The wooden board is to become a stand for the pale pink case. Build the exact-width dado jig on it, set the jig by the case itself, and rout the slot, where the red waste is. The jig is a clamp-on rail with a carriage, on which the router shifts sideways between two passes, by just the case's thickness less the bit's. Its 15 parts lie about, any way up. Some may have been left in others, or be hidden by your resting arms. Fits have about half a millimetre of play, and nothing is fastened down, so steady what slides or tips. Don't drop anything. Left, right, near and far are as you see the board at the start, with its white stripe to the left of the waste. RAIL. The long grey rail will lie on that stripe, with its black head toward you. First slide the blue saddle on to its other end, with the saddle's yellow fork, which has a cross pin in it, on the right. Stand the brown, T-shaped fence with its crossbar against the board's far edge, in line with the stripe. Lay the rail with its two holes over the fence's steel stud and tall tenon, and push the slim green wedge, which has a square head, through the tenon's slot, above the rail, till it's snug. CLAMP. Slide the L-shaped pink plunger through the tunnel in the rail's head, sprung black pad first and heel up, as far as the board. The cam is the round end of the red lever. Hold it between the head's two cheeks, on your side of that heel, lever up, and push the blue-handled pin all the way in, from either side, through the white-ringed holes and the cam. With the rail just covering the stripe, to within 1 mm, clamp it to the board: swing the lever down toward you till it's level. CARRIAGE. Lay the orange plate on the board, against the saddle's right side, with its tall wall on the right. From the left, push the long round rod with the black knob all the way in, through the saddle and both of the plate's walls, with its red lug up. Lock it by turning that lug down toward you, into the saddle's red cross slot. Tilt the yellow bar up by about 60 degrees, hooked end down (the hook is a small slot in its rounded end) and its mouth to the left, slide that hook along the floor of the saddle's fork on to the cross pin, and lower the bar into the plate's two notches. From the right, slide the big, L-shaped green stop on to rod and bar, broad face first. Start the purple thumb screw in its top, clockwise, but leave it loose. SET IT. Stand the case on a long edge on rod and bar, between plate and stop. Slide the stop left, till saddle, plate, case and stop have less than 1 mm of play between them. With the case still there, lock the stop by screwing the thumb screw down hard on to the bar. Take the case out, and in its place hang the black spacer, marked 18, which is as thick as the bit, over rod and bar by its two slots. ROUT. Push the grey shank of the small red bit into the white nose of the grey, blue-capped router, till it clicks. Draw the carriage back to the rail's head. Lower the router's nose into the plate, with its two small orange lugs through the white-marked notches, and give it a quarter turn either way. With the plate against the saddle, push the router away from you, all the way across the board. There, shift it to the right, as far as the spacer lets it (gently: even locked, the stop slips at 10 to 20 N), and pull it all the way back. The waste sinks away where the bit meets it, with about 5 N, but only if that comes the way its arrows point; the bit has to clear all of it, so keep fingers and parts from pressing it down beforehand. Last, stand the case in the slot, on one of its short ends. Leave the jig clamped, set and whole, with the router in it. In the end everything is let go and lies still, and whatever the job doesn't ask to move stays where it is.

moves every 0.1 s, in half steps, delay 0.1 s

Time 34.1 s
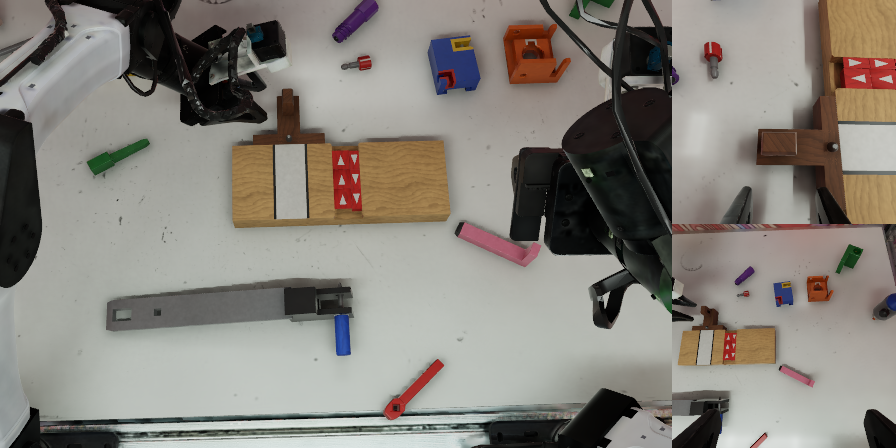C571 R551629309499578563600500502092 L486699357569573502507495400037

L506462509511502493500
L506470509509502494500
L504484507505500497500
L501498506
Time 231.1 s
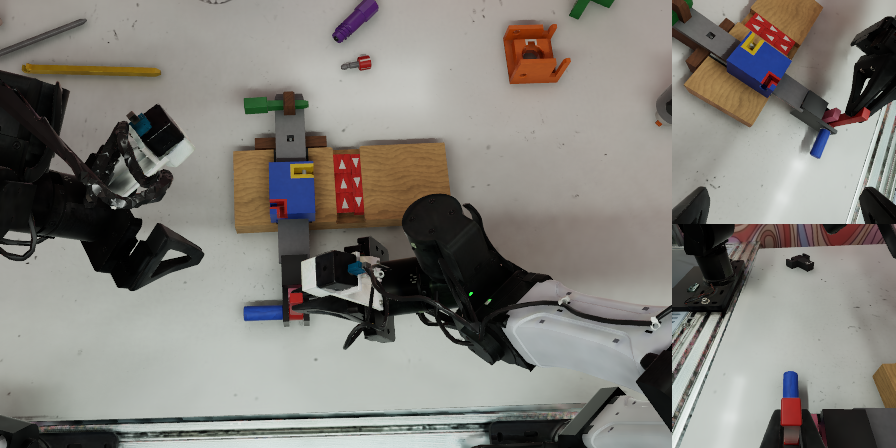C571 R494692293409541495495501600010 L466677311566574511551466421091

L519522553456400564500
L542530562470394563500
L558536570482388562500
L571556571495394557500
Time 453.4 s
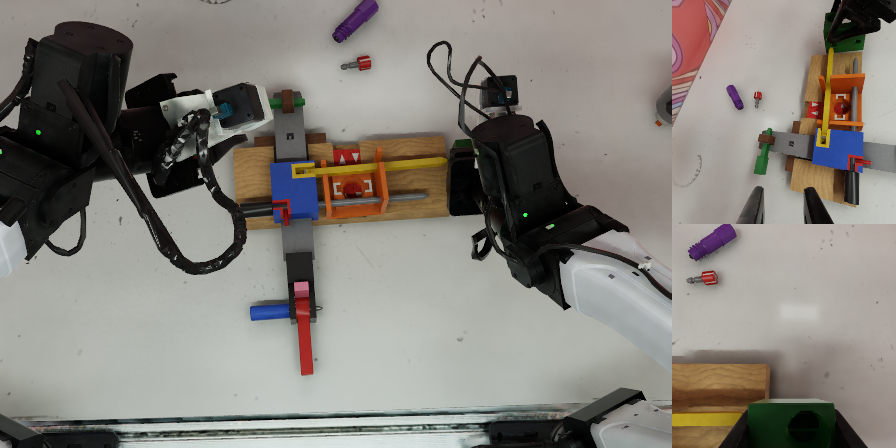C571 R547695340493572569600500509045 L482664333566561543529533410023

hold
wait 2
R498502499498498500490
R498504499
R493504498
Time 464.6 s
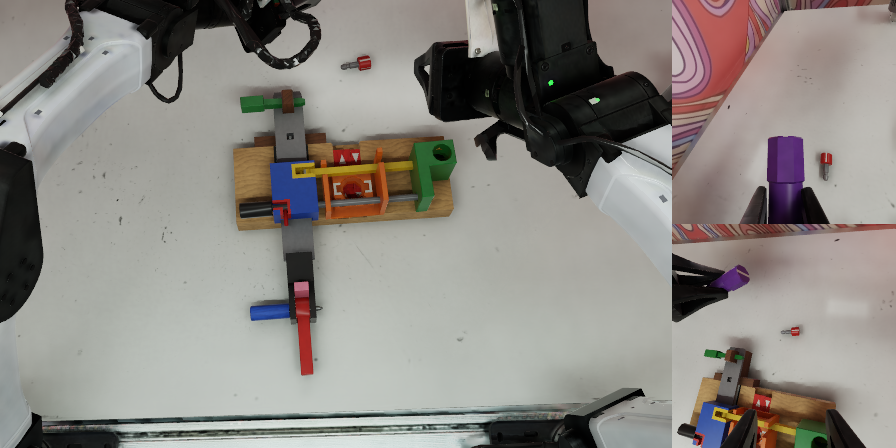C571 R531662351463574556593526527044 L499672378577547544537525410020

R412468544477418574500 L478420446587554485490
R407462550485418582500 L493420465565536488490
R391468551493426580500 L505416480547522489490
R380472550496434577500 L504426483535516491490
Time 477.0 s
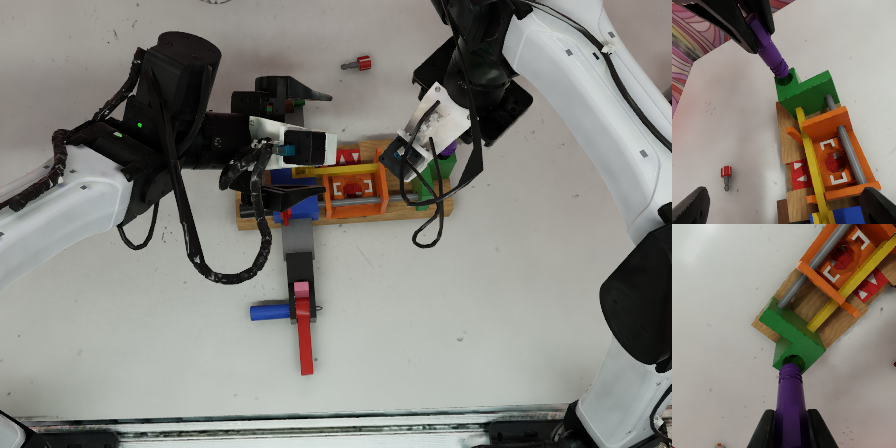C571 R537677336501600500429500571021 L504680335586548520497543410091

R493504504
R493504504
R493504504
R493504504
R495504503
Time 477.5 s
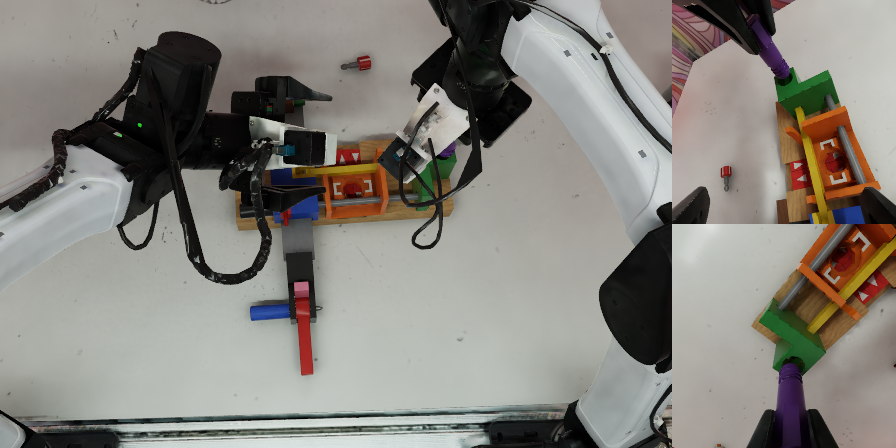C571 R536677336501600500429500570021 L504680335586548520497543410091

R497504503
R499504502
hold
hold
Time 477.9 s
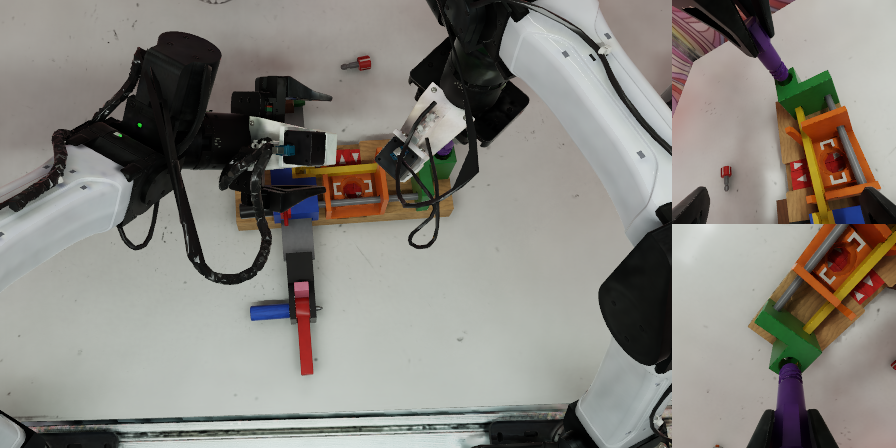C571 R536677336500600501429499571021 L504680335586548520497543410091

hold
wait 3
R500504500
R500510500500498498490
R500516500
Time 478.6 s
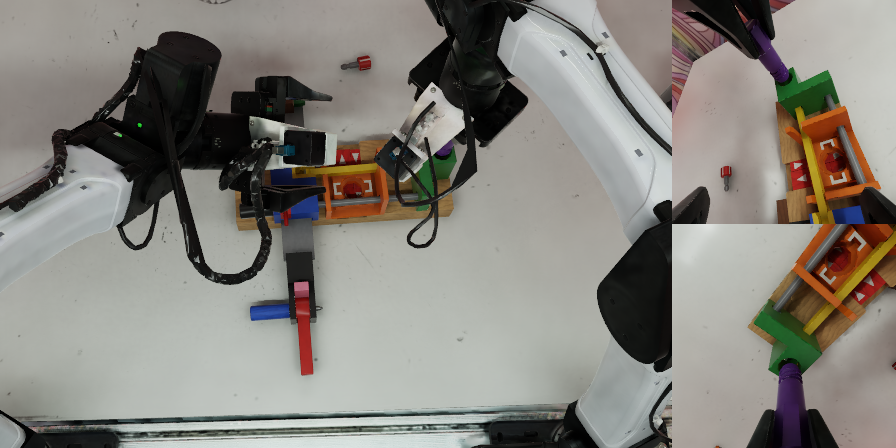C571 R536678336501600501429500571021 L504680335586548520497543410091

R500518500
R500516502
R501514504
R501516504
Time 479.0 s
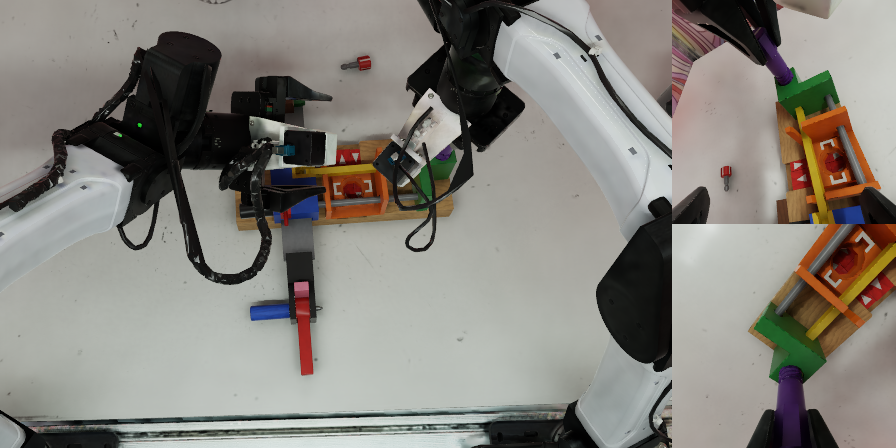C571 R536680336501600500429501571021 L504680335586548520497543410091

R501520504
R501520504
R501520504
R501520504
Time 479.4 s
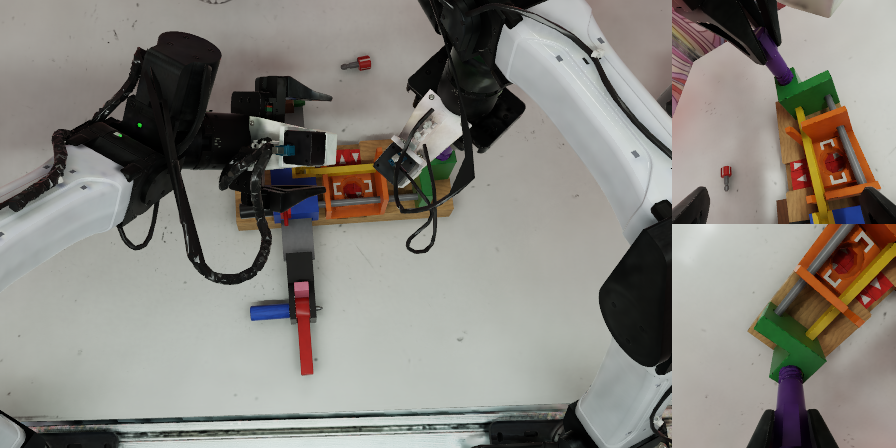C571 R536680335501600501429500571021 L504680335586548520497543410091

R501520504
R501520504
R501520504
R501520504
R501520504
R501520504
R501520504
R501520504
R501520504
R501520504
R501516504
R501510504
R500504502
R500498502
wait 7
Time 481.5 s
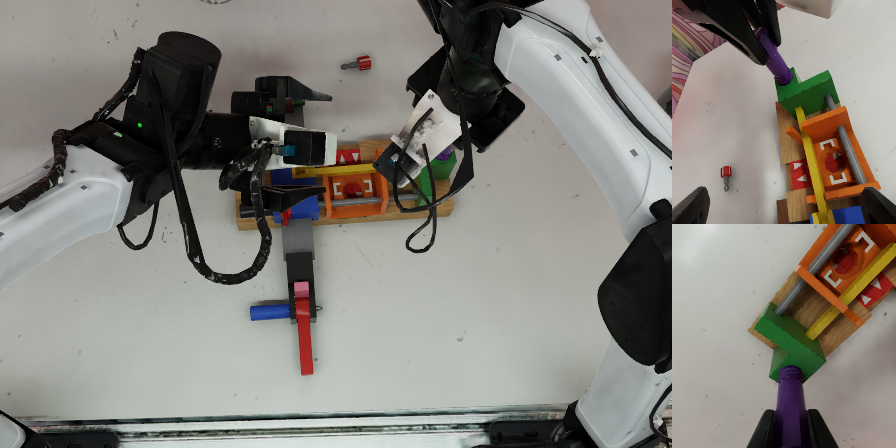C571 R536680335501600500429501570021 L504680335586548520497543410091

hold
R501496504
R501494504
R501494504
R501494504
R500494502
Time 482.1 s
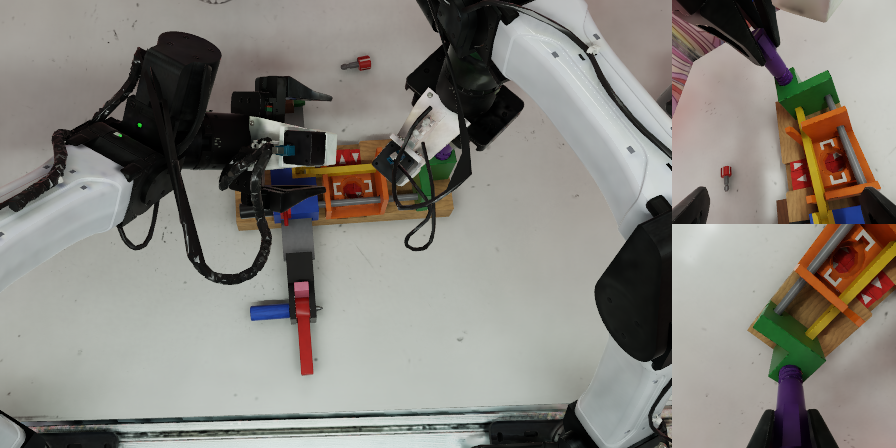C571 R536680336502600500429501570021 L504680335586548520497543410091

R500492502
R500492502
R500494500
R501496498
hold
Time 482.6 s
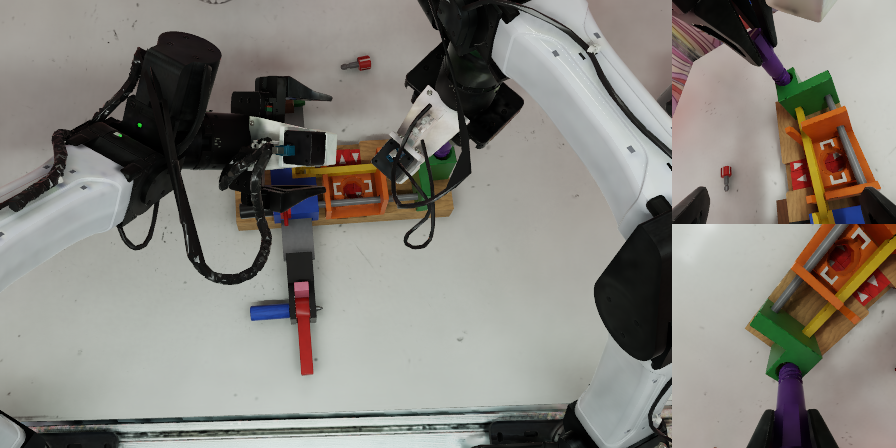C571 R536680336502600500429501570021 L504680335586548520497543410091

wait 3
R502500500
R502502500
R500506498
R500508498
R500510498
R500512500
R499508502
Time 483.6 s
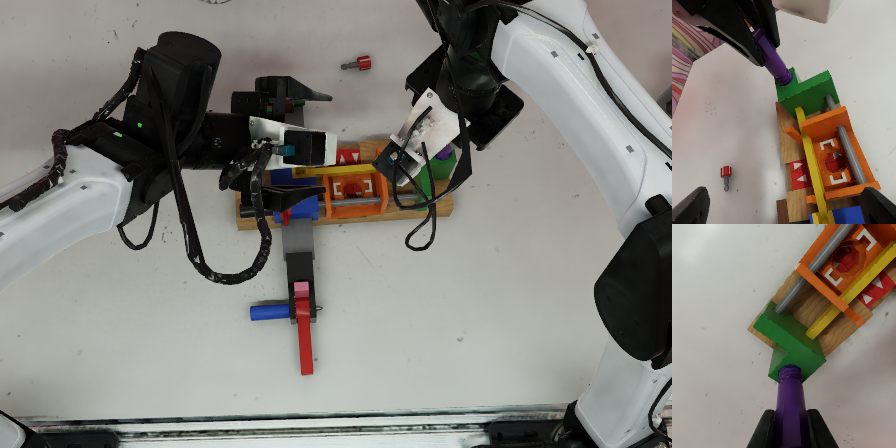C571 R536681336502600500429502570021 L504680335586548520497543410091

R499506502
R499504502
R499504502
R499504502
hold
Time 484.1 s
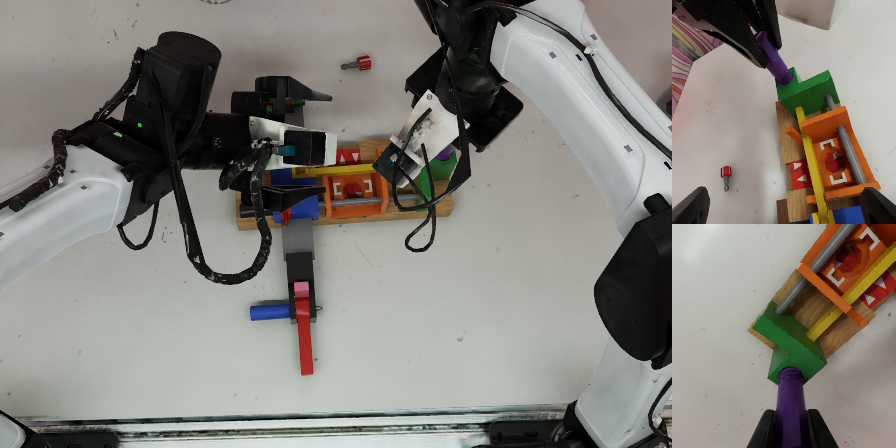C571 R536681336502600500429502570021 L504680335586548520497543410091

hold
hold
R498496500
R498496500
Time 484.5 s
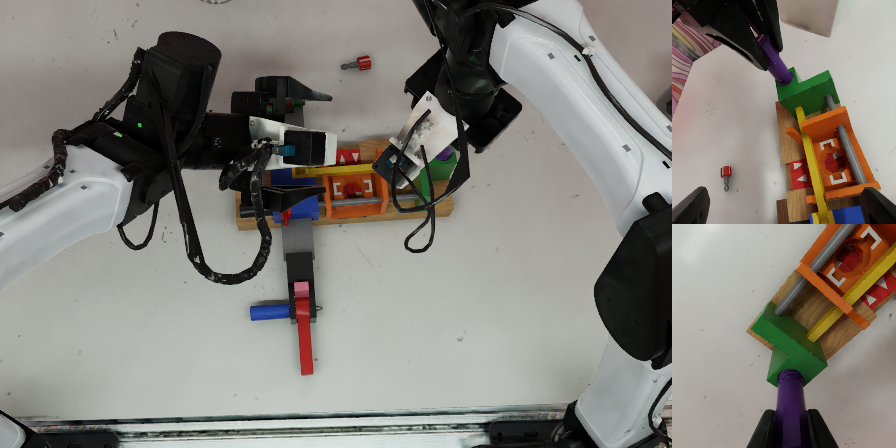C571 R536682336502600500429502570021 L504680335586548520497543410091

R498496500
R498496500
R498496500
R498496500
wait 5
R500502500
R500504500
R500506500
R498510500
R498508500
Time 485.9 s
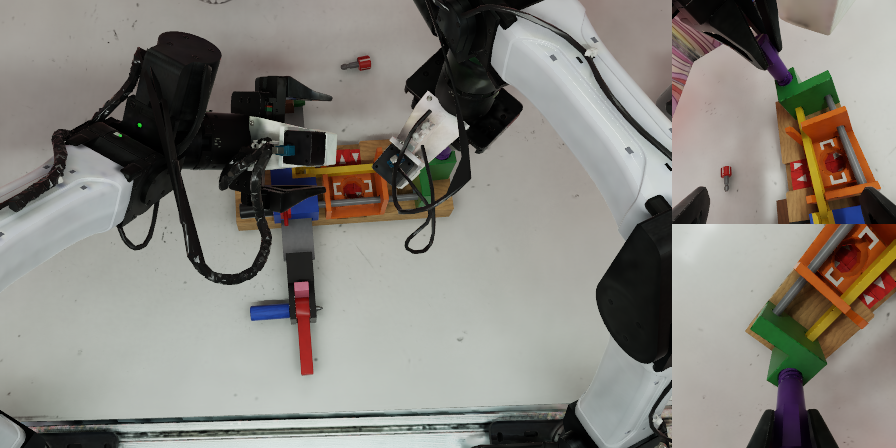C571 R536682336502600501429501570021 L504680335586548520497543410091

R498508500
R500506500
R500506500
R500506500
R500506500
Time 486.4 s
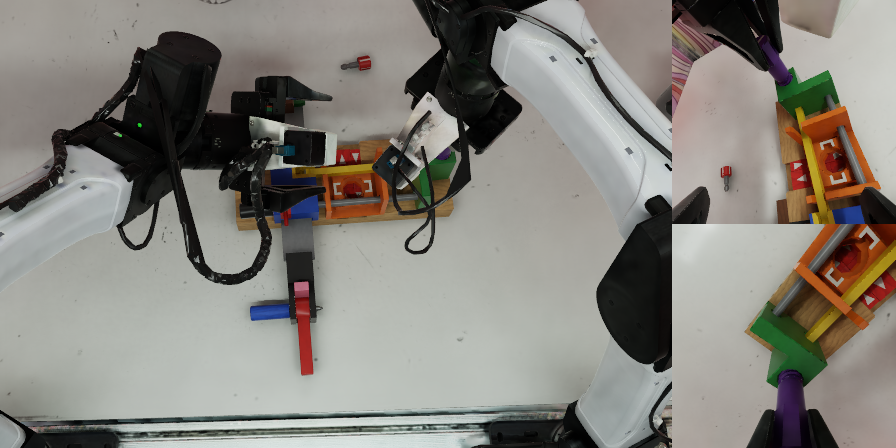C571 R536682336501600501429501570021 L504680335586548520497543410091

R500504500
hold
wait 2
R500502500500520500490
R499502502500542500490
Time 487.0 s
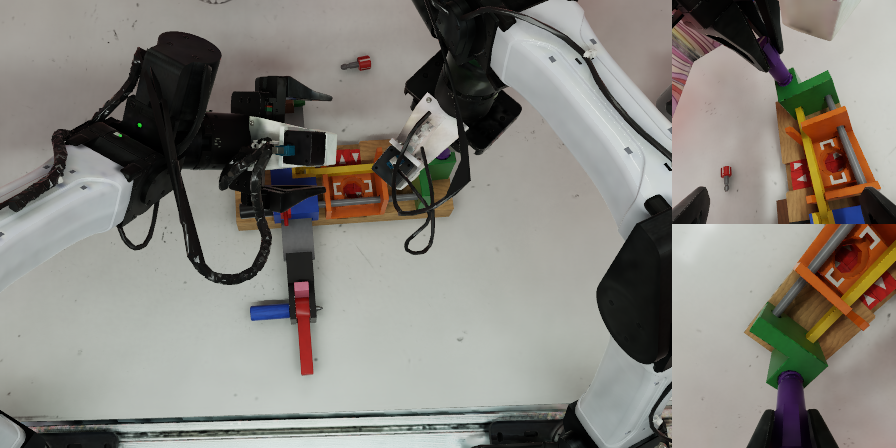C571 R536683336501600501429501570021 L504680335586548520497543410091

R499502502500568500490
R499500502500586502490
R499502504500608502490
R499502504500622500490
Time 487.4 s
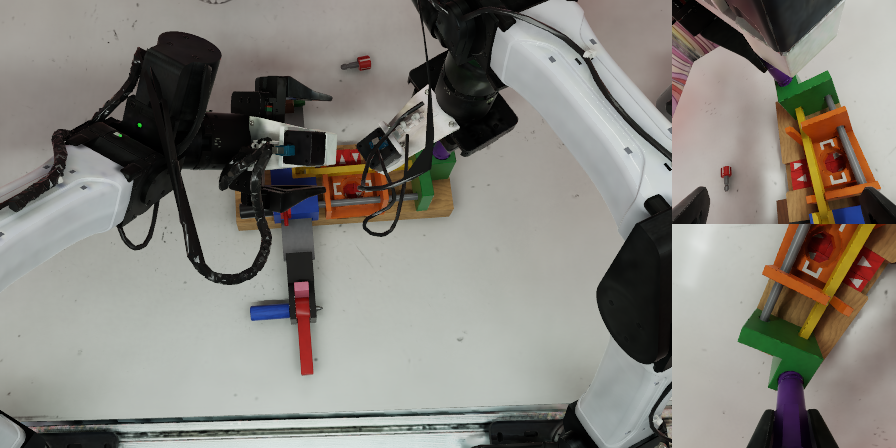C571 R535683336501600501452500588021 L504680335586548520497543410091

R501502506498634500490
R504502507498642500490
R504504509498644500490
R504504507498646500490
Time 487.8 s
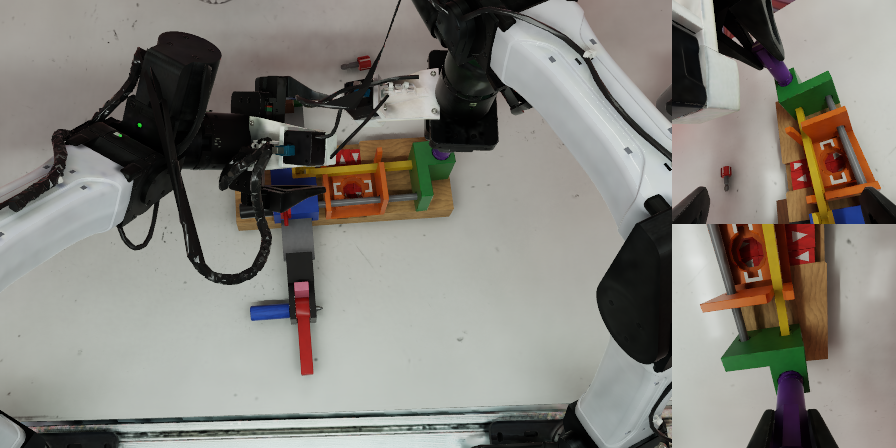C571 R535683337501600500503500600021 L504680335586548520497543410091

R504504507498646500490
R504504507498648500490
R504506509498648500490
R504506509498648500490
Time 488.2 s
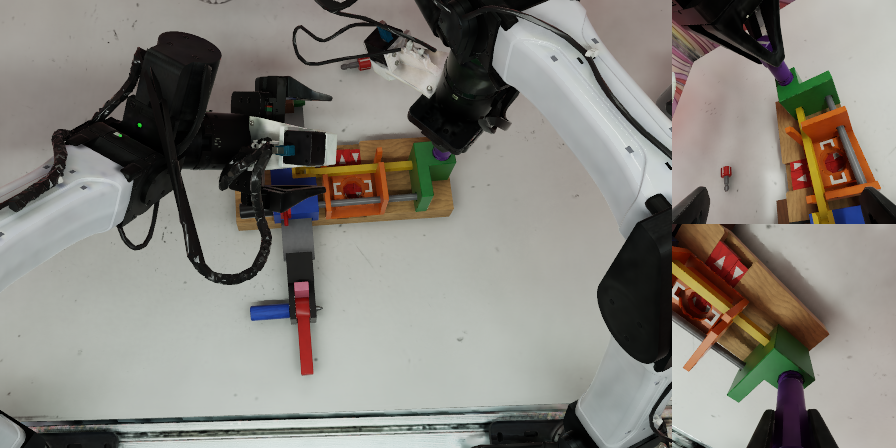C571 R536683338500600499571500570021 L504680335586548520497543410091

R504506507498648500490
R506508507498648499490
R506508507498648499490
R506508507498648499490
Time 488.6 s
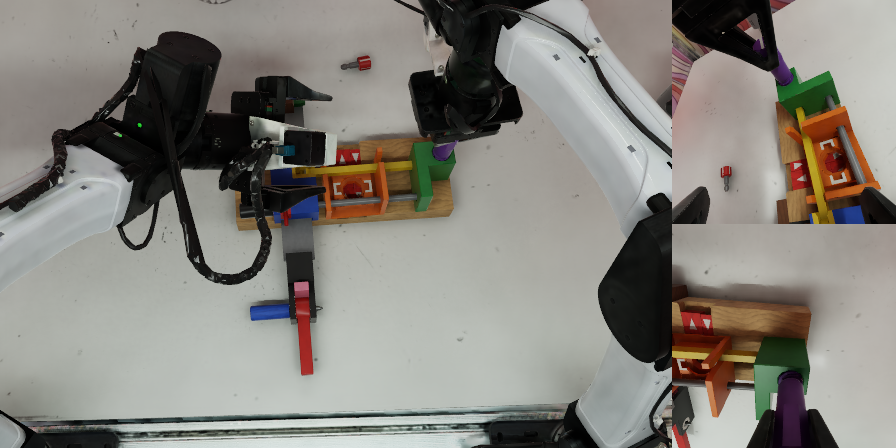C571 R537683338499600499600501509021 L504680335586548520497543410091

R508508506500648498490
R507510504500648498490
R507510504500648498490
R507508504500648498490
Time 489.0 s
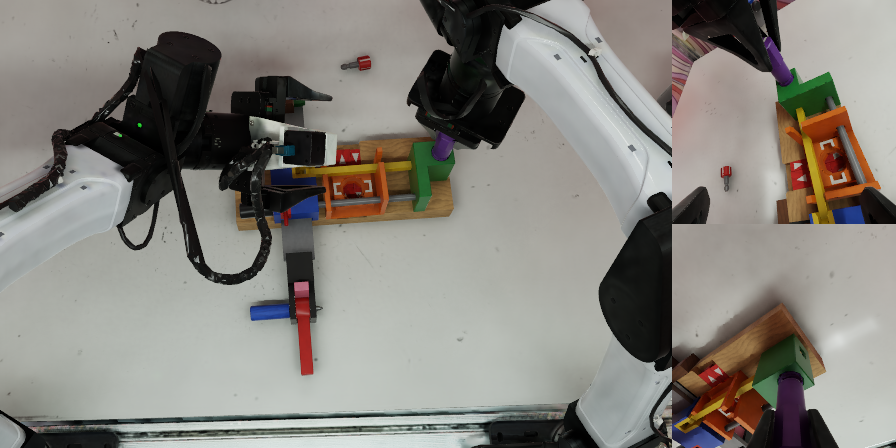C571 R538683338498600499582501443021 L504680335586548520497543410091

R507510502499648496490
R507510502499648496490
R507510502499608496490
R507510502499568496490
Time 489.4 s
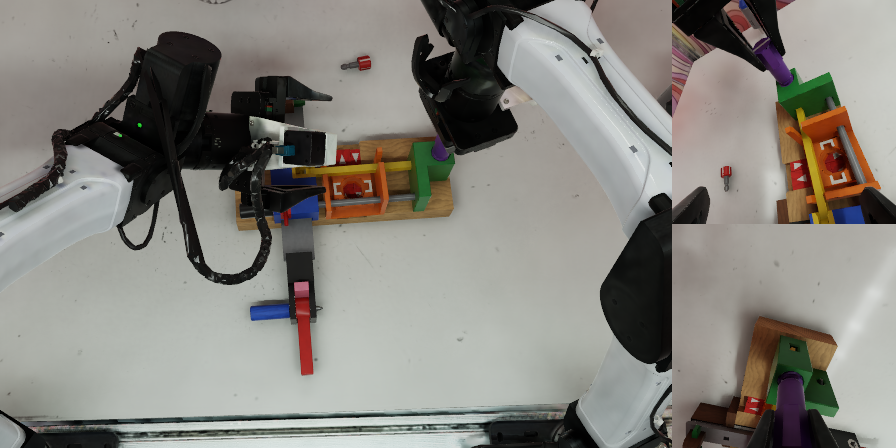C571 R538683337498600499529500404021 L504680335586548520497543410091

R507510504499536496490
R507510504501520496490
R507510504501512496490
R505508505501508496490
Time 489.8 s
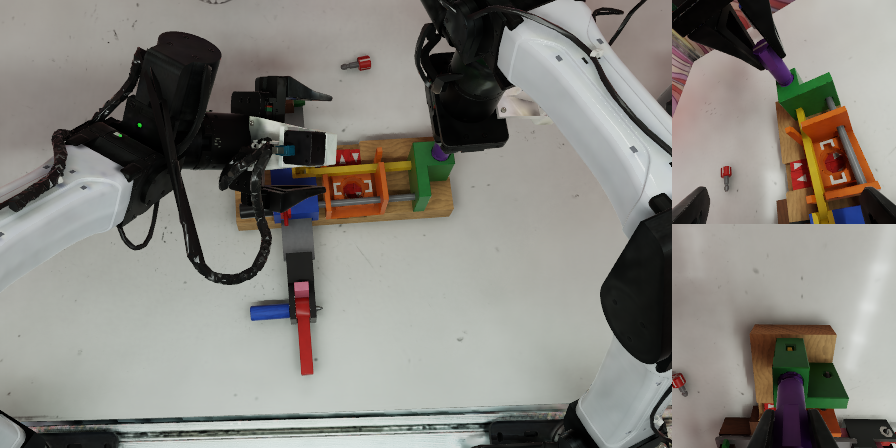C571 R538683337498600500509500400021 L504680335586548520497543410091

R505508503
R505508503
R505508503
R505508503
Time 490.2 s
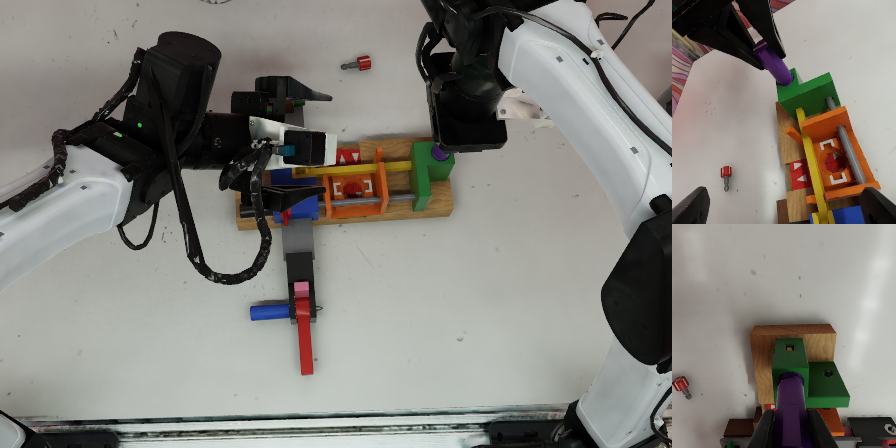C571 R538683337498600500506500400021 L504680335586548520497543410091

R503508503
R504508501
R504508501
R504508501
R504508501
R504508501
R504506501
R504502501
R504502501500498498518
R503502503500498498518
R503502503500498498516
R504500501
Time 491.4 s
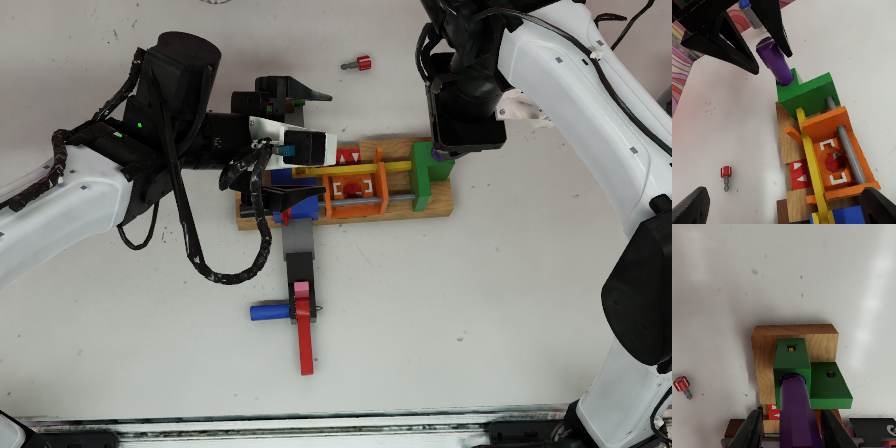C571 R538684337497600500506501400038 L504680335586548520497543410091

R506500499
R506500499
R506500499497476497500
R504500499497452497500
R502496500499422496500
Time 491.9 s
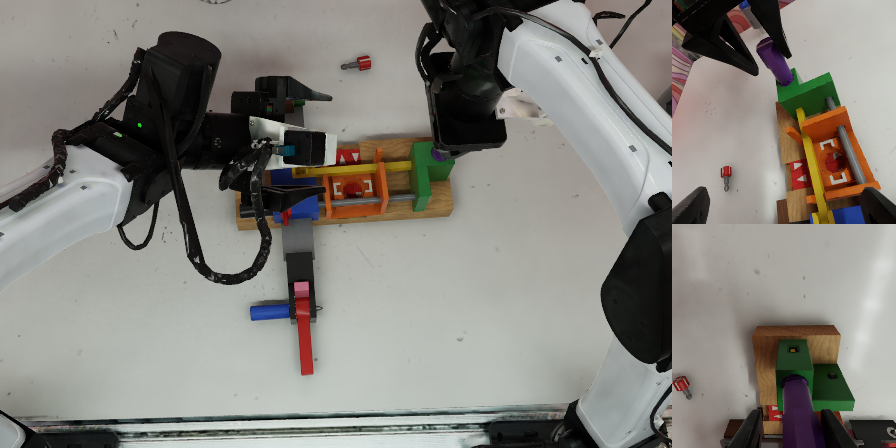C571 R538684337497600500510500401038 L504680335586548520497543410091

R500492502501404498500
R501490504501382498500
R499490506501366498500
R495490505501352498500
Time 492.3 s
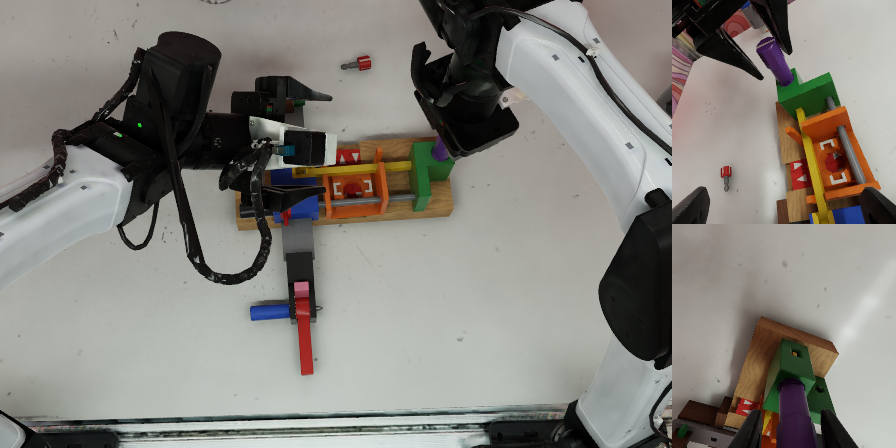C571 R539685338498600499545500411038 L504680335586548520497543410091

R491490504501344498500
R490490502502338500500
R490490502502336500500
R490490502502334500500
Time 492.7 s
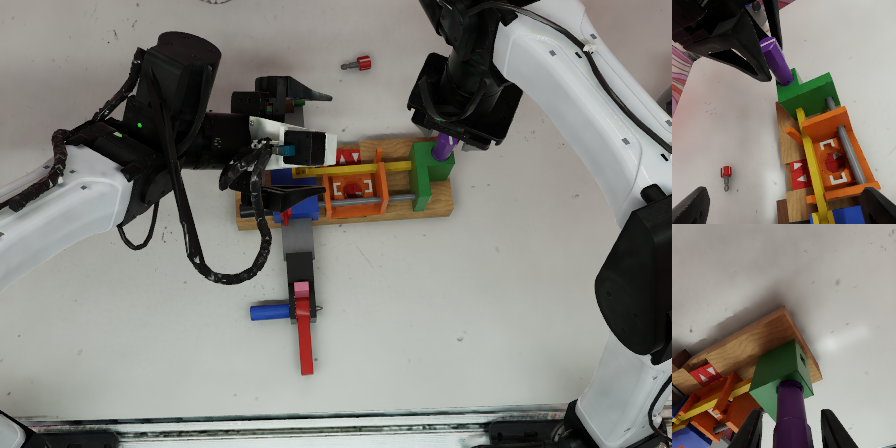C571 R538685339499600498595500469038 L504680335586548520497543410091

R488490503502334500500
R486490501502334501500
R485488499502334501500
R485490498502334501500
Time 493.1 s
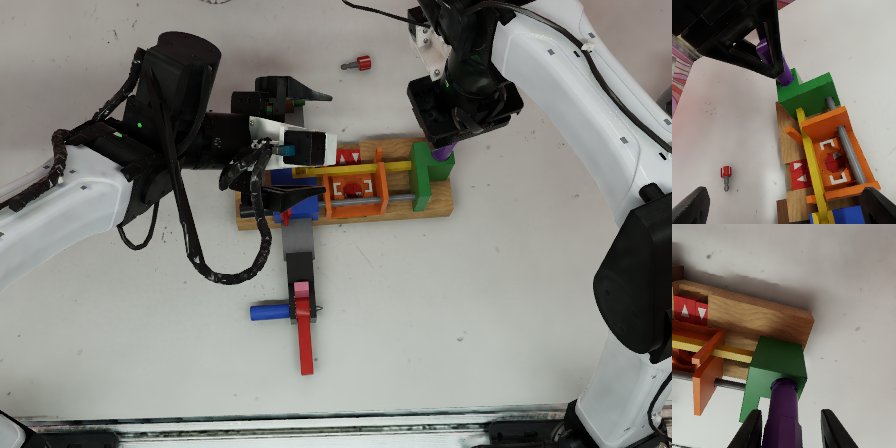C571 R537685339501600497590500543038 L504680335586548520497543410091

R484488496502332501500
R484488496502332501500
R486490493500332502500
R488488493501334504500
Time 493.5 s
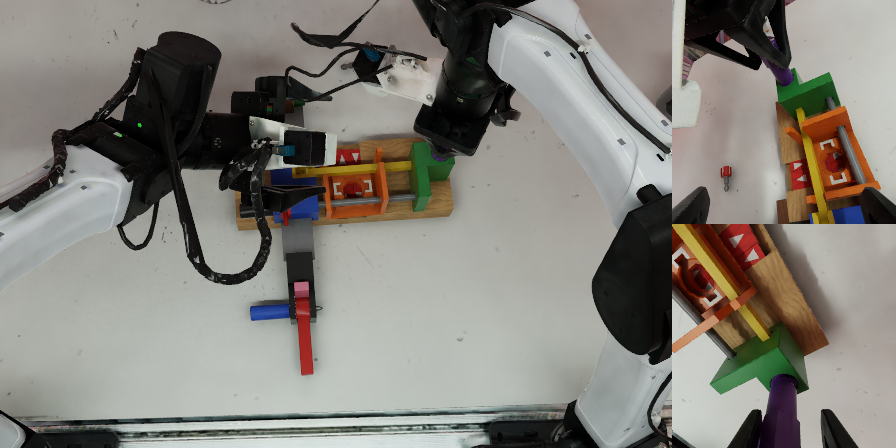C571 R536685338503600499535500594038 L504680335586548520497543410091

R489488490501334504500
R489488490501332504500
R491488490501332504500
R489486490501376504500
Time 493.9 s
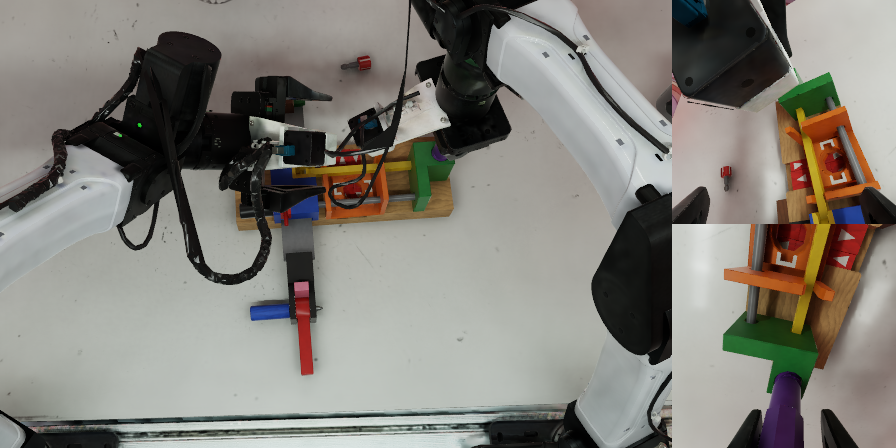C571 R536685337503600499469502595038 L504680335586548520497543410091

R490484492503422505500
R490484492503458505500
R489482490503476505500
R490480492503484505500
